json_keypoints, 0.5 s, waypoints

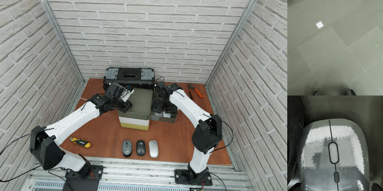R 323 -159 170, 15 -13 -98, -8 -99 12, 71. L 336 82 223, 54 -38 -75, -57 -82 0, 31. Camera -123 -25 859, 64 2 -77, 4 -100 1
{"right": {"points": [304.9, -143.0, 287.7, 326.4, -114.3, 164.5, 319.2, -203.9, 175.7]}, "left": {"points": [271.0, 127.6, 312.6, 321.7, 61.1, 222.8, 350.9, 102.9, 222.9]}}

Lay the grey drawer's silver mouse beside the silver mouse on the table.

{"right": {"points": [307.7, -142.0, 275.1, 328.2, -140.6, 155.6, 326.0, -174.5, 159.7]}, "left": {"points": [268.7, 128.7, 300.1, 313.4, 66.2, 204.6, 342.4, 107.0, 204.6]}}
